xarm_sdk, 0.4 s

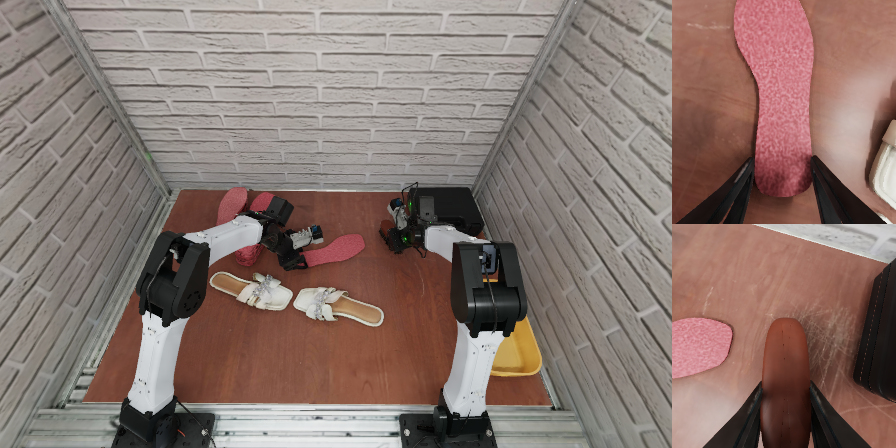R 508 -251 49, 56 23 -80, 37 -93 0, 43. L 443 44 22, 15 -43 -89, -95 -31 -1, 56. Camera -52 -57 802, 63 -1 -78, 0 -100 1
right.set_servo_cartesian([507.5, -250.6, 49.0, -179.7, -37.3, 21.6])
right.set_gripper_position(389)
left.set_servo_cartesian([442.6, 43.8, 22.3, -179.2, -27.2, -72.4])
left.set_gripper_position(509)

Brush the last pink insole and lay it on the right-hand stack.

right.set_servo_cartesian([496.5, -186.0, 76.8, -179.9, -38.1, 22.0])
right.set_gripper_position(258)
left.set_servo_cartesian([439.4, 36.2, 15.7, -181.0, -30.0, -73.6])
left.set_gripper_position(412)
